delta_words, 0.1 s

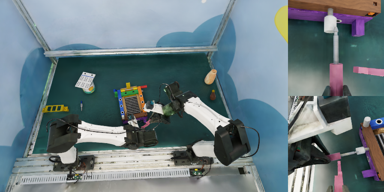R 39 798 363, -73 67 -16, -6 17 98, 10. L -25 876 317, 9 85 51, 94 -24 22, 14. Camera 946, 0 84 54, 100 0 0

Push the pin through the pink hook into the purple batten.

R left 21 down 33 away 44 tipaway 10 ccw 9 close 10 L right 16 down 33 near 1 tipaway 2 cw 1 tipright 2 close 14
